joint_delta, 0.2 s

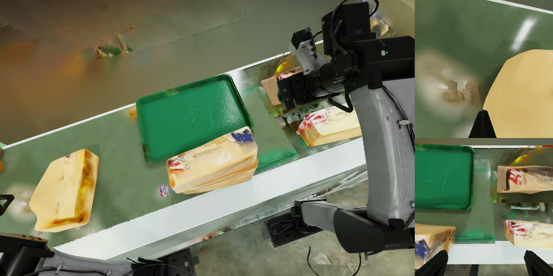R joints -13 76 99 -83 -5 -13, 278 -276 307, 49 -2 -87, 0 -100 2, 92. L joints 60 131 126 -74 36 51, 329 593 135, 57 -18 -80, 2 -97 23, 0. Camera 3 2 770, 44 -5 -90, -30 -95 -9

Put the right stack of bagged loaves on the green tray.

R555496486510500521488 L492488434557502487500
